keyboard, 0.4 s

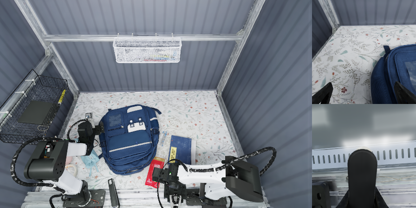R 78 870 94, 2 92 -39, -100 5 7, 24. L -411 816 511, -21 41 89, 98 11 18, 93. Camera 903, -1 78 63, 100 1 0

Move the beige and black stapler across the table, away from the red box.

R> a24 r31 w70 i2 e24 j3 x24
